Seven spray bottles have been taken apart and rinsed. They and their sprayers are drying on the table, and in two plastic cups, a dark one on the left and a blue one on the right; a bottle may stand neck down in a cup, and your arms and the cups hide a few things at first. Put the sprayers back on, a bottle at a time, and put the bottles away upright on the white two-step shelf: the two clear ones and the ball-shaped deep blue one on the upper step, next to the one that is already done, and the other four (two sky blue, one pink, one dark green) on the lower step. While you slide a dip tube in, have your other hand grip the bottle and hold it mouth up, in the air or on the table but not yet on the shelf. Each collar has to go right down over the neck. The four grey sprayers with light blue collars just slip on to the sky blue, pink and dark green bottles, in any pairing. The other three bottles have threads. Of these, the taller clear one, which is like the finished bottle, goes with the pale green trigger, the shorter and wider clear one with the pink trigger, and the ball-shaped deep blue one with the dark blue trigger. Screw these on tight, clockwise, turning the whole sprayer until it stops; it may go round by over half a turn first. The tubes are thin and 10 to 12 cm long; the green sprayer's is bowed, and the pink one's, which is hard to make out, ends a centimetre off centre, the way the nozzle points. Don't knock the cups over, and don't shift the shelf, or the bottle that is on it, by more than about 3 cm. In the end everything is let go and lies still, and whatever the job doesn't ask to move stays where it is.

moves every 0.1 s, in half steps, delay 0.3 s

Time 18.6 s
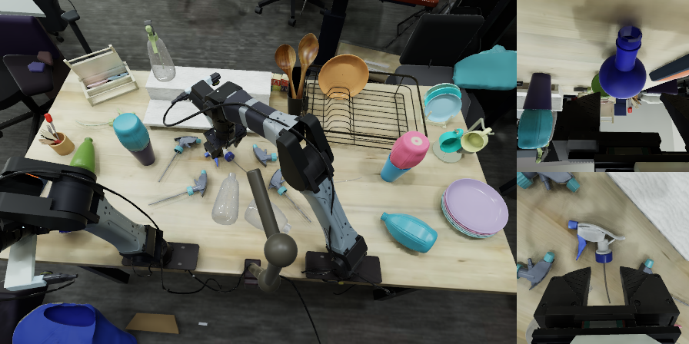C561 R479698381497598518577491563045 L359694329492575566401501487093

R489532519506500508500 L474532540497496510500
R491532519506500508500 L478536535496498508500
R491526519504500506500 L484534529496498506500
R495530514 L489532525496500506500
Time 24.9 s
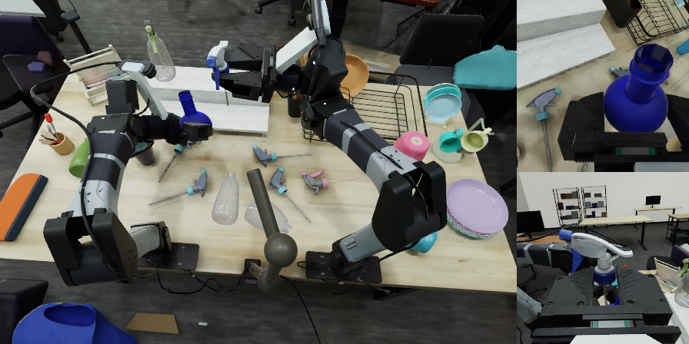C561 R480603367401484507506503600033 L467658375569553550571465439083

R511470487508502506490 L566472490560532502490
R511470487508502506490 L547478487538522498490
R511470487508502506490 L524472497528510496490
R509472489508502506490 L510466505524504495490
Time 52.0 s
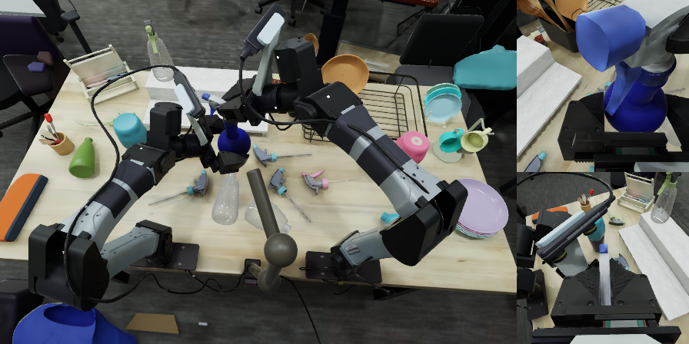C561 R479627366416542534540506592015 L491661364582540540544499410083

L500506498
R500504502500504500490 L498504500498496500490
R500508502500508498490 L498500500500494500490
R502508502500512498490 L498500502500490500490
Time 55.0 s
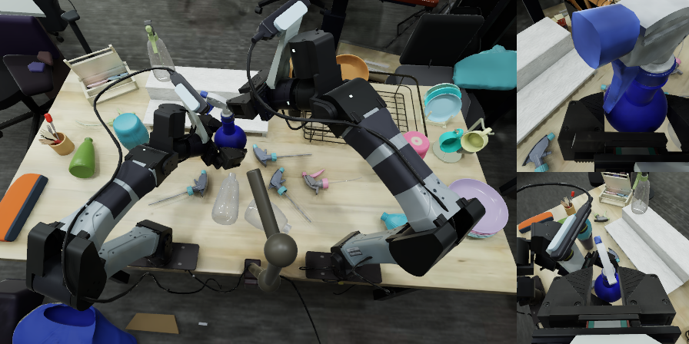C561 R490620366425546548557509581039 L487665372569547555562499422083

R648604453466540474500 L408494666502420502490
R646612453464544474500 L408488666506422502490
R641610450464546474500 L410486666512422499490
R641604448464548474500 L410482666516422499490
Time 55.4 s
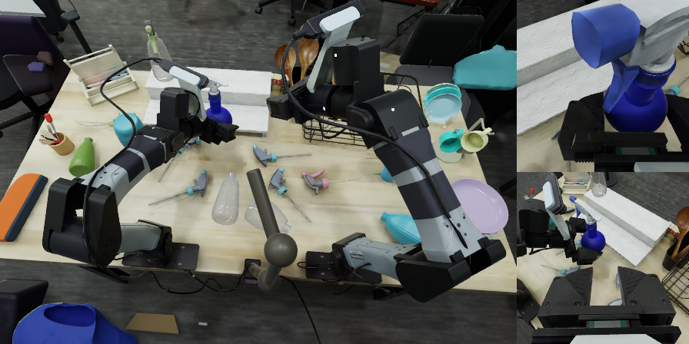C561 R515622366444554563579510561039 L474671395542556571586499450083

R639596452464548474500 L410478666522422497490
R638596454462548474500 L411472663528422496490
R624592461463540478500 L417468657534428494490
R612586463463534482500 L425468649538432492490
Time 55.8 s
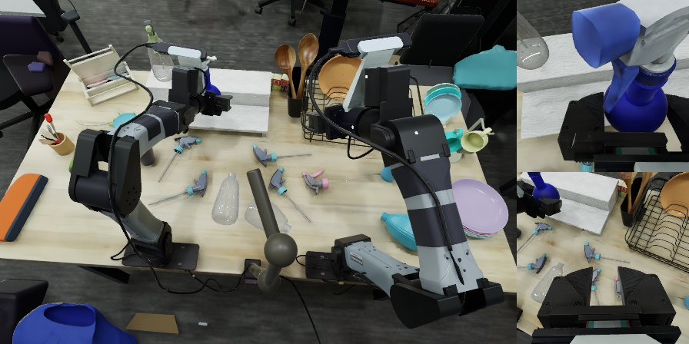C561 R541634362474566570596508528039 L464672420513557581598504482083

R576568471469520488500 L439480626535446490490
R545556479476506493500 L450492607531458490490
R507544486480492497500 L468512574522476493490
R485536489484482501500 L483526555514490495490
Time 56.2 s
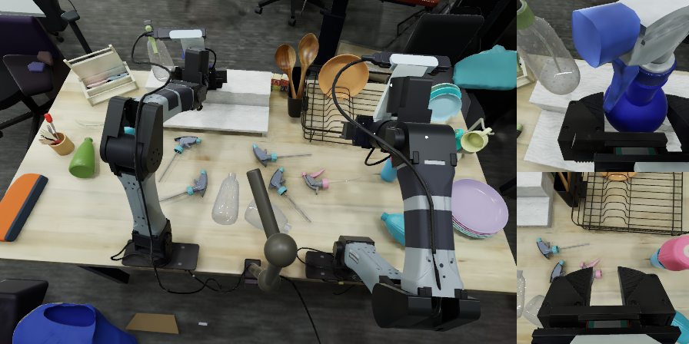C561 R566644358504576565600502492039 L455672445486547587599506513083

R475528489486478501500 L488530531510494495490
R473526490488478503500 L489528521506494496490
R471526490488478501500 L489522511504494496490
R471526490488478501500 L488520505502494496490
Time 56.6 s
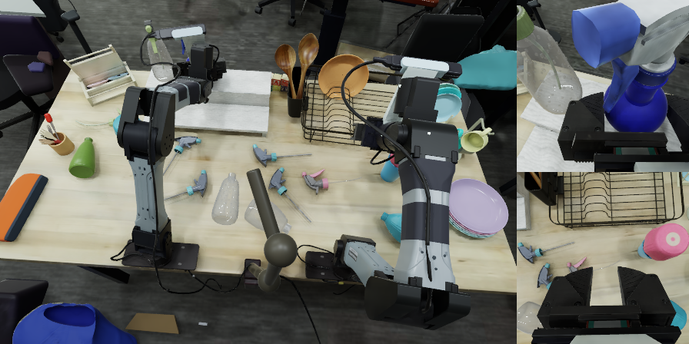C561 R572647358511578562599500483039 L452676456478541589597503523083

R475522489488478501500 L488514505502494496490
R479516491490482501500 L488512505504494496490
R484510493494486500500 L488512505504494496490
R492504496498492500500 L488512505504494496490
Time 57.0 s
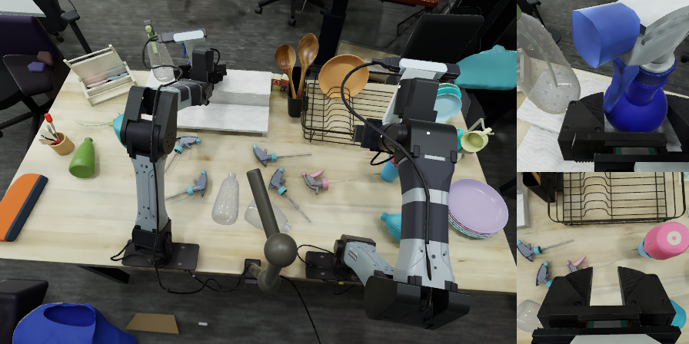C561 R571648357509579560599499485039 L452679457477541588597504523083

R496500498 L488512505504494496490
L488512505502494496490
L490512503
L492508500
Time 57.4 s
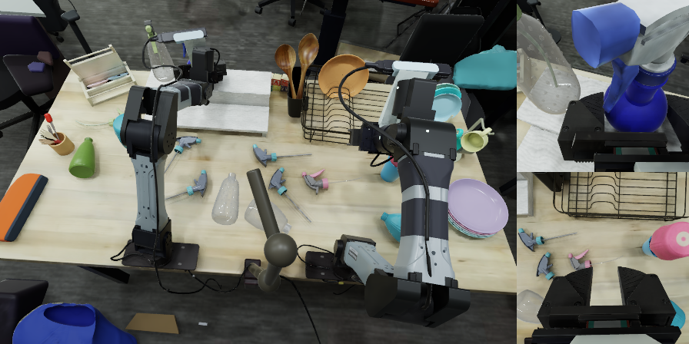C561 R569650356505581558600499492039 L452679457477541588597503523083

L496506500
L498506498
L500506498
L500506498
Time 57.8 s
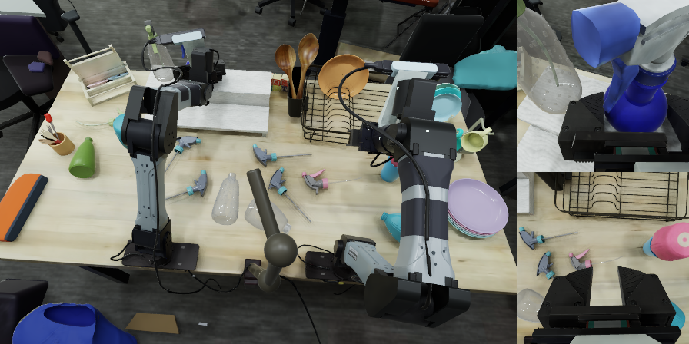C561 R569650356504582558600499493039 L450679458476540588597502525083

L500506498
L500506498
L500506498
L500506498
L500506498
L500506498
L500506498
L500506498
L500506498
L500506498
L500506498
L500506498
L500506498
L500504498498502502514
L500506498498502502510
L500506498498502502509
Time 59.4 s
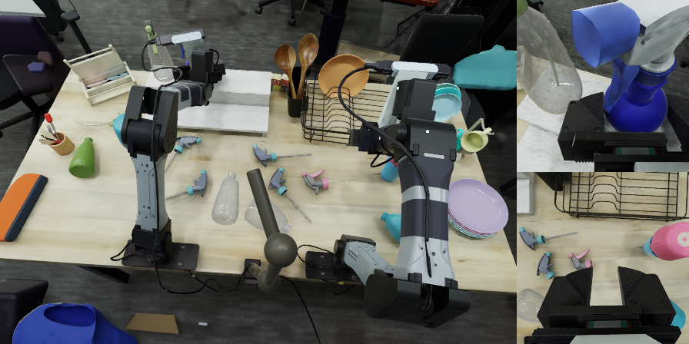C561 R569650356504581558600500493039 L450679458476540588597501526083

hold
L502494500
L502492500
L502494496498500500500
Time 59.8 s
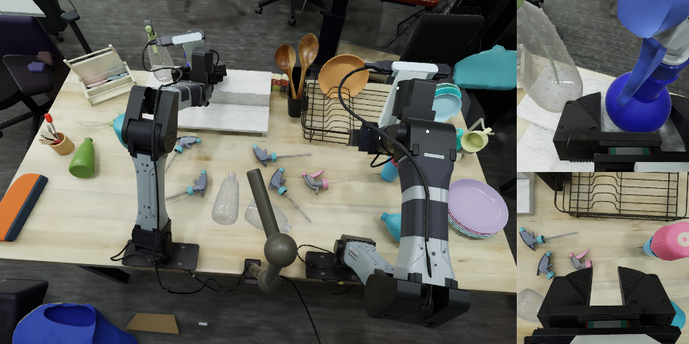C561 R569650356504581558600500493039 L450681458475541588597502526092

L502496492496500500500
L499478488496498500500
L495458486500494498500
L500430472508494498500
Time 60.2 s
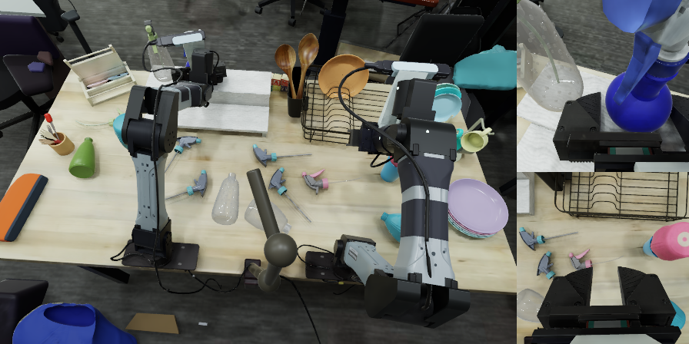C561 R569650356504581558600500493039 L450682457475542587597503526092

L506400458516492495500
L519408423506500506500
L532422398495508514500
L557448374477528525500
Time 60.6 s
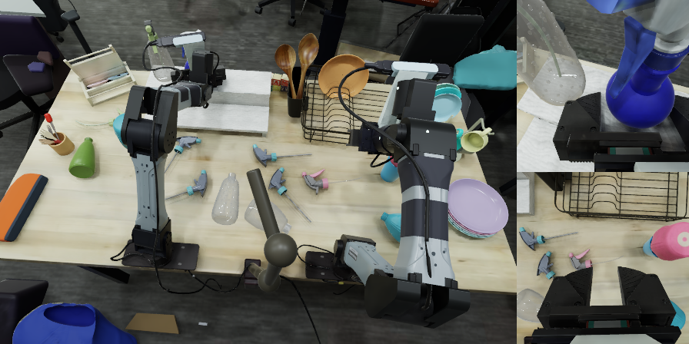C561 R569650356504581558600500493039 L449683455474546585596505526092

L568472360462544534500
L569484346452558543500
L569488338445568549500
L570490328443574549500
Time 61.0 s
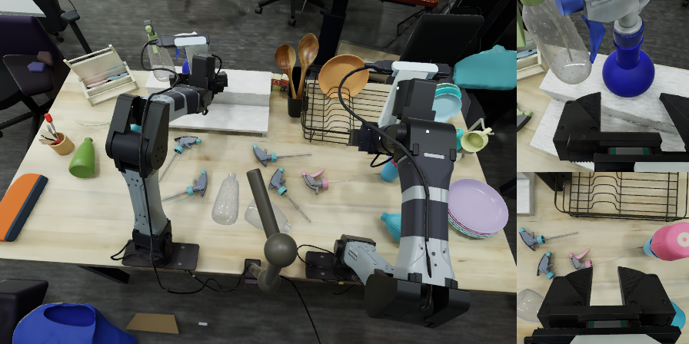C561 R569650356504581558600500493039 L453676439476549584597514520092

L570494322445578549500
L565506314445580547500
L559514308445580545500
L555518308444580543500
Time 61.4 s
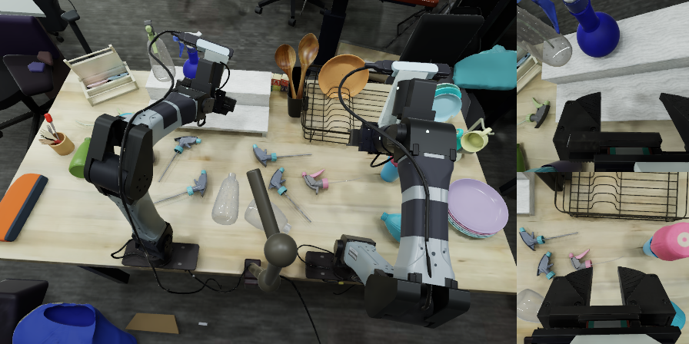C561 R569650356504581558600500493039 L462674420486563576593534488092

L549518307446582541500
L543516307446584539500
L539508309450584537500
L537502317452584537500
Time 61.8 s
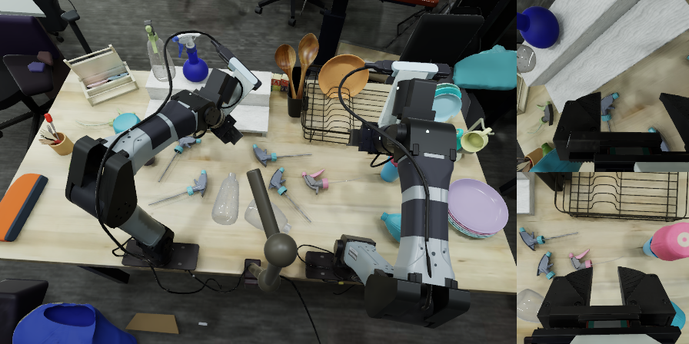C561 R569650356504581558600500493039 L475675391499581559566544440092

L540494325454586535500
L545490339458586533500
L549498347458586533500
L560514356460584534500
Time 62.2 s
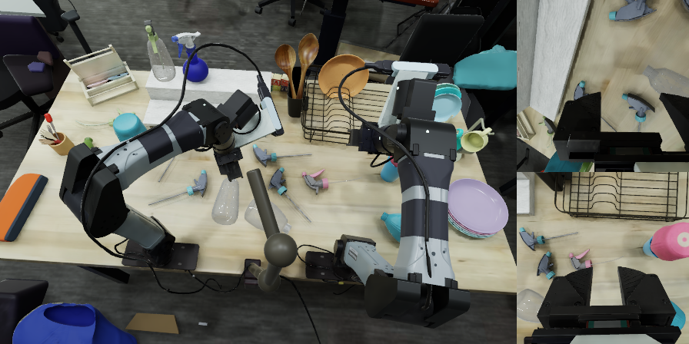C561 R569650356504581558600500493039 L484679363502593536524534409092

L568526364462582534500
L571530386470572528500
L572530404475560521500
L552520435485538515500
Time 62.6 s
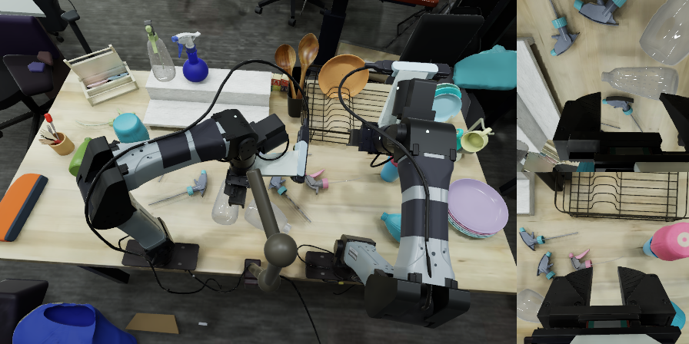C561 R569650356504581558600500493039 L495681342499598518476518405092

L535510456492520508500
L512496473496508504500
L503488484
L499484488
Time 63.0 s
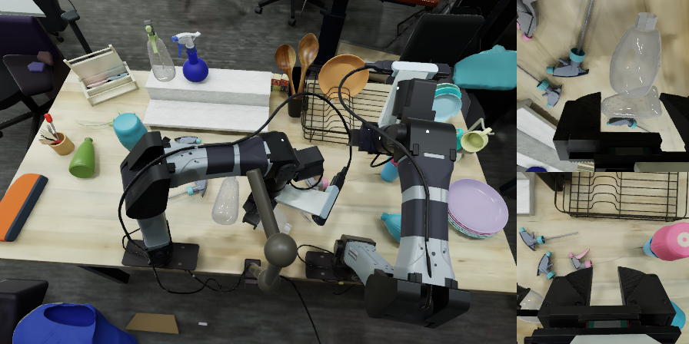C561 R569650356504581558600500493039 L508688329492599510447504415092

L499486488
L499486488
L499486488
L495488488
L491492488
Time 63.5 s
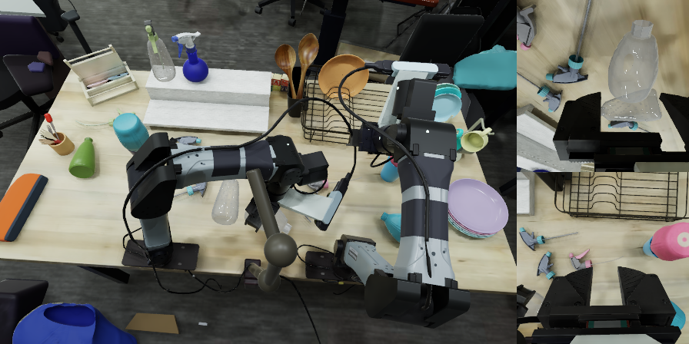C561 R569650356504581558600500493039 L509689328491599510445503416092

L491496490
L494496494
L498498496
hold
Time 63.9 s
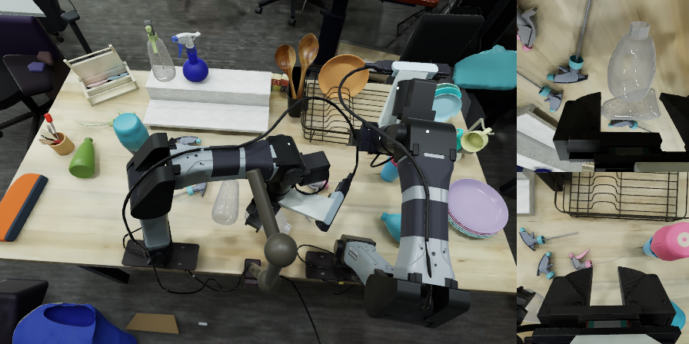C561 R569650356504581558600500493039 L509688327491599510444503417092

hold
hold
L520508503499504490500
L538518506499506482500
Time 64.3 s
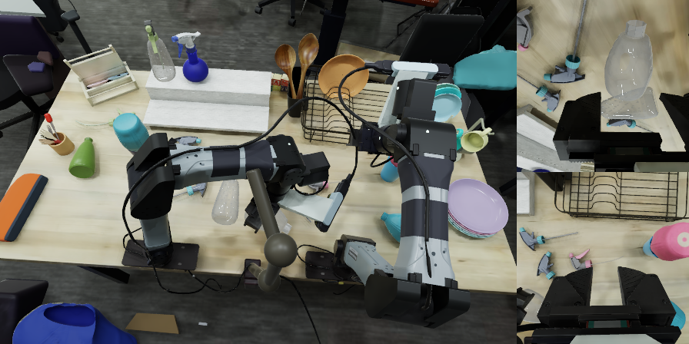C561 R569650356504581558600500493039 L508687327490599509445502417092

L535540508501506482500
L523558511501506486500
L505568514504504492500
L503564516504502492500
L503560516504502494500
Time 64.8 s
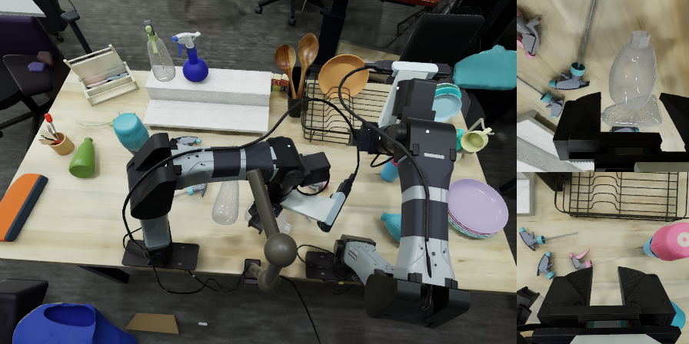C561 R569650356504581558600500493039 L511690327495600508444504417092

L501556516504500496500
L499548516
L493546514502498500500
L483540511500498506500
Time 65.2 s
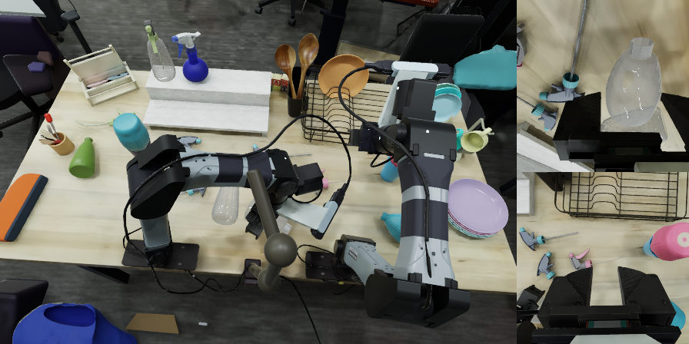C561 R569650356504581558600500493039 L510700326495600508443504418092

L474532506499498510500
L476526505499498510500
L478522505498500508500
L482520507498500508500
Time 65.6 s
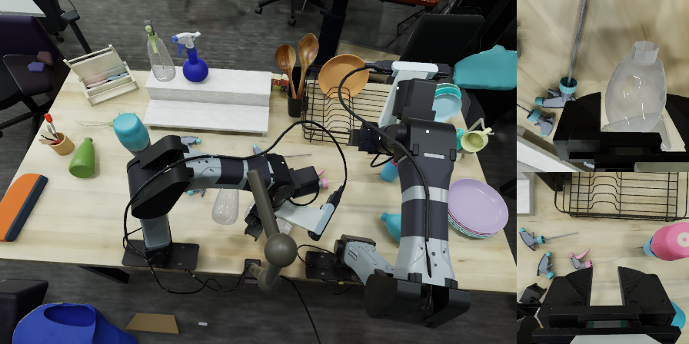C561 R569650356504581558600500493039 L509704327496600508444505418092

L482520507500500508500
L482520507500500506500
L482518505500500506500
L486516507
L496510506
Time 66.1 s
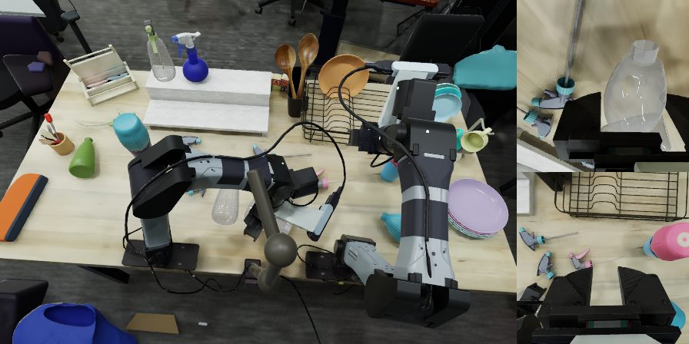C561 R569650356504581558600500493039 L508705327494600508444503417092

L500504506
L502502504
hold
hold
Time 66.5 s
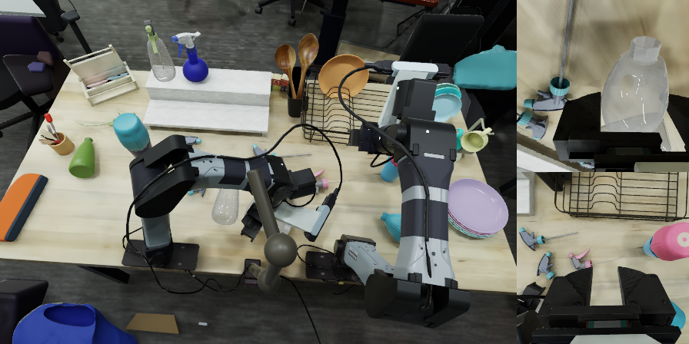C561 R569650356504581558600500493039 L506707327492599507444501417092

hold
hold
L500498500498500500460
L500500500498500500460
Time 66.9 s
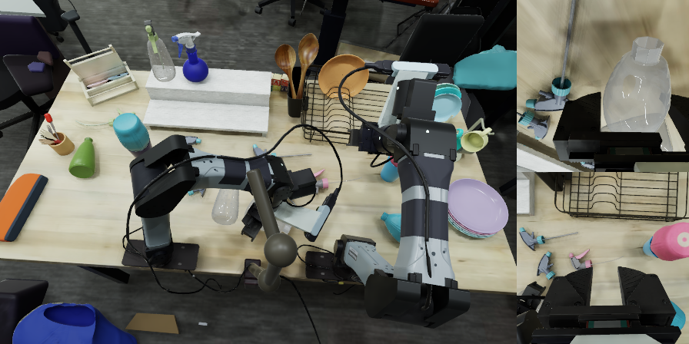C561 R569650356504581558600500493039 L506707327492599508444502417092

L500500498498500500460
L500500498500500500460
L500498496500500500460
L490494493498500504490
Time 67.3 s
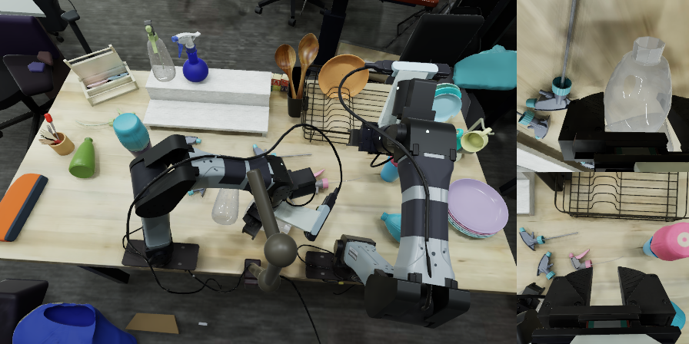C561 R569650356504581558600500493039 L506707328492599508444502417083

L479488489497500510490
L475468489496494508490
L475446489496488506490
R500502498 L486408501499476488490
R500502498498498498500 L493376512502466470490
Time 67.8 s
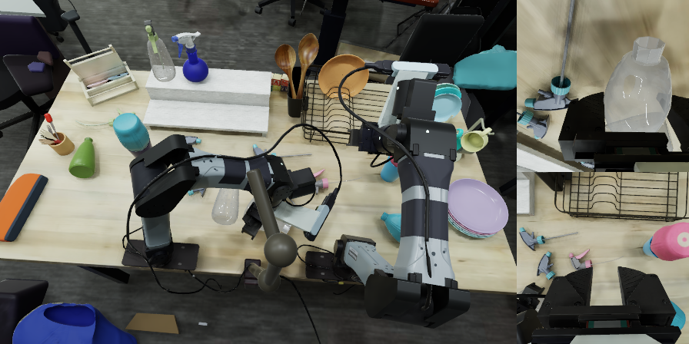C561 R569650356504581558600500493039 L505707327490599508444501417082

R497512490489488491500 L490344535511450445490
R497522484481478483500 L487332549516438427490
R491536483470458474500 L465342556517430421490
R489542483462444464500 L443362553515426423490
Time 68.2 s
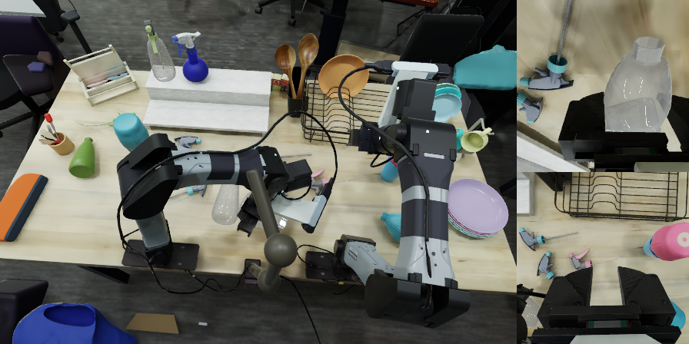C561 R569650356504581558600499493039 L502697329494600507452503412082

R483546489457428458500 L429386556516426427490
R480544493455418455500 L430398562520426427490
R480548497457412454500 L430408576526424426490
R480552499457410454500 L435412590530422428490
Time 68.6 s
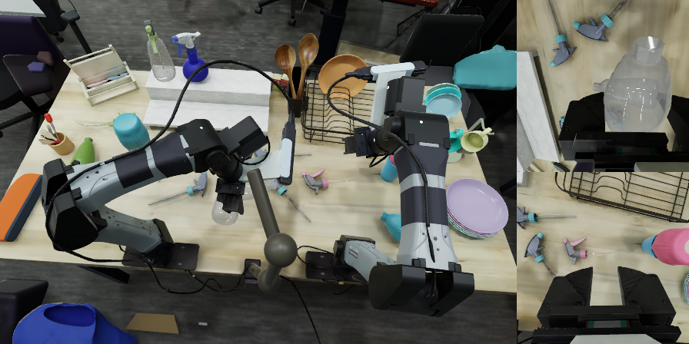C561 R568655355504587549599491509039 L495675337523595519486523404082

R480554503459410454500 L439416616536420430490
R481556511461408454500 L442418638540418432490
R477564515461408456500 L444420666542416431490
R477570517461410456500 L445414686546414429490
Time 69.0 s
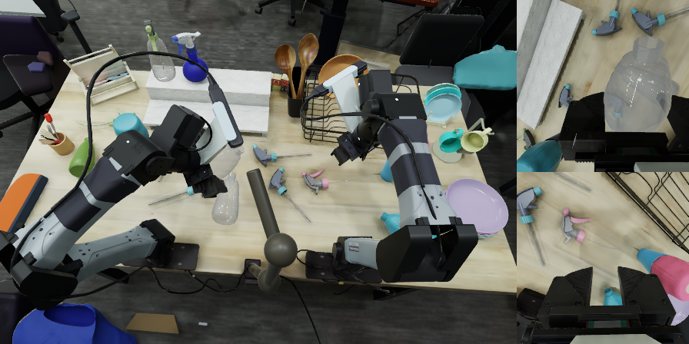C561 R562666357507596529580478556039 L476662349538580547542530414082

R471584516459410458500 L471420682544426429490
R469596510455412459500 L496428671542436429490
R472602496454422463500 L522444631533456440490
R477600485454434467500 L532450598527470450490
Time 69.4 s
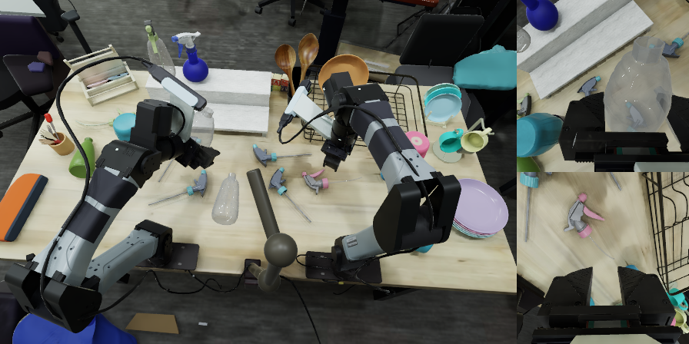C561 R557675360515597517546478586039 L464660367529566569579524443082

R486576471459456476500 L531444558526486468490
R492556460463474482500 L528454532521498483490
R502528462473486488500 L519458519519502489490
R508512465481492491500 L513458515517500491490
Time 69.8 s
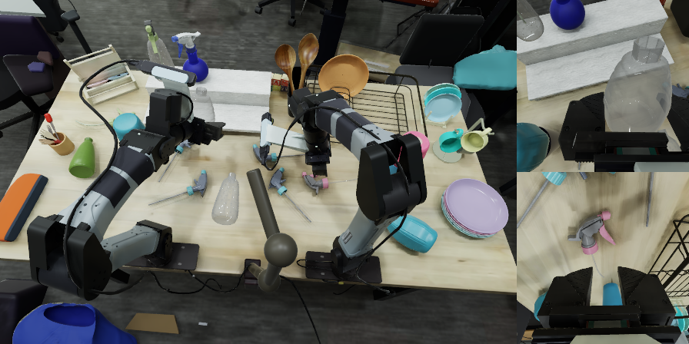C561 R549693362528596505502495600039 L464663387524558578595504468082

R512504469484494493500 L513458515518500493490
R512504471486496493500 L511458517518500493490
R512502471486496493500 L511458517518500493490
R512502471486496493500 L511458517517500491490
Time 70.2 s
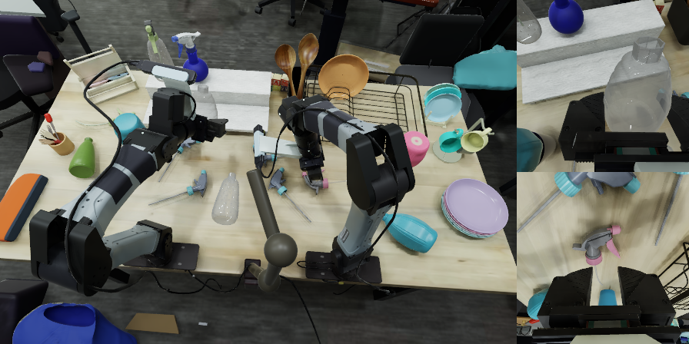C561 R547697361531595500495502600039 L465663388525556579595501469082

R512502473486496493500 L511460515516500493490
R511502475488498493500 L509466512514500493490
R507502484492498494500 L504474508510500495490
R505502490494500496500 L500480504508500498490
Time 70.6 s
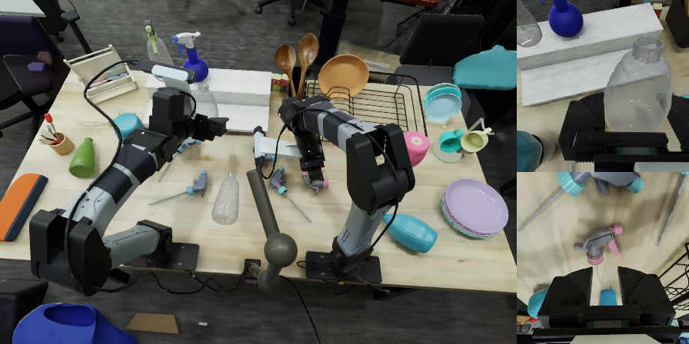C561 R548698360531595498494503600039 L466661389526554580595501469082

R502500496 L500488502
L498492500
hold
R498498504
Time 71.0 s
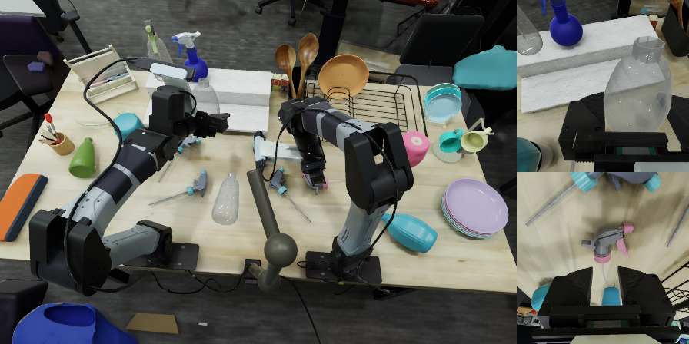C561 R549698357534594494493509599039 L467658390527550582595500469082

R498498506
R498498506
R498498504
R498498504
R498498506
R498498506
R498498504
R498498504
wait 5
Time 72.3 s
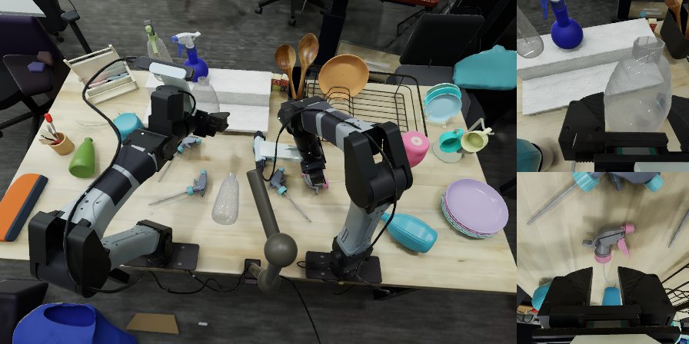C561 R549698357534594494493509599039 L467657391527549583595501468082

R504508500
R508514500502498502500
R516532497
R522548493
R525556490
R522554499
R516548503
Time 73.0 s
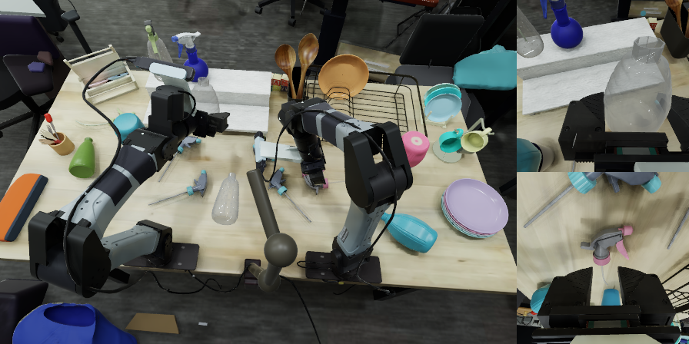C561 R549700357534594494494509599039 L467658390527549583595501468082

R514544505
R512536501
R510528499
R508518498
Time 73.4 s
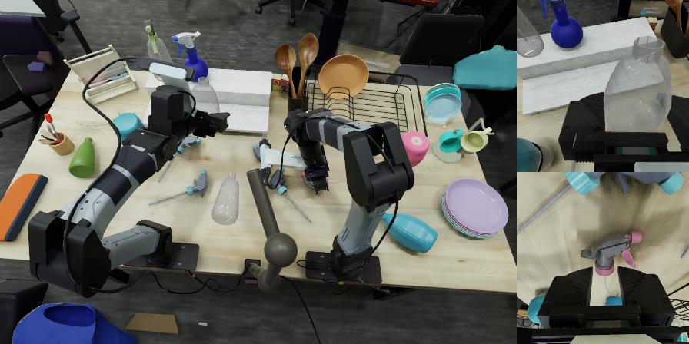C561 R553707356534594494494508599039 L467658390527549583595501468082

R504514498
R504514496
R504514494
R502512496
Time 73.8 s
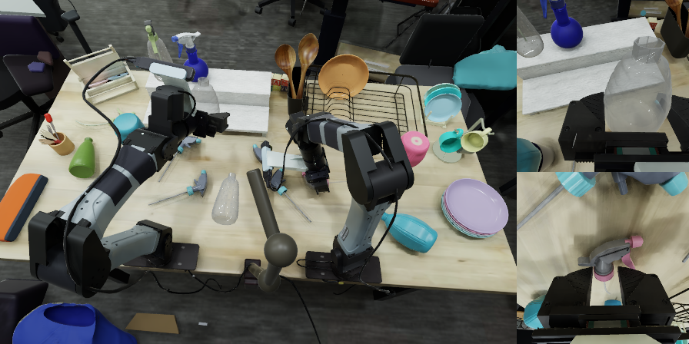C561 R554709357534594495494507600039 L467658390527549583595501468082

R500508498
R496504500
R496504500
R496504500
